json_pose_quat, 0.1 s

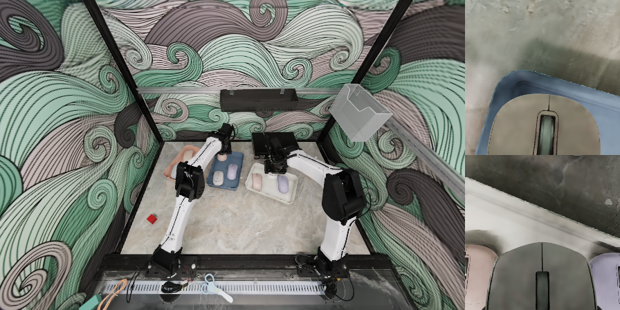R 420 -158 99, 33 -2 -95, -4 -100 0, 60. L 561 120 99, 48 5 -88, 9 -100 0, 61. Camera -60 56 796, 65 0 -76, 0 -100 0
{"right": {"position": [0.420, -0.158, 0.099], "rotation": [0.005, 0.986, -0.019, 0.165], "gripper": 0.060}, "left": {"position": [0.561, 0.120, 0.099], "rotation": [0.013, -0.968, -0.045, -0.247], "gripper": 0.061}}

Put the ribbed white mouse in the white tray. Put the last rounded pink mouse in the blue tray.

{"right": {"position": [0.420, -0.155, 0.078], "rotation": [0.004, 0.986, -0.019, 0.168], "gripper": 0.054}, "left": {"position": [0.560, 0.117, 0.077], "rotation": [0.012, -0.967, -0.045, -0.250], "gripper": 0.055}}
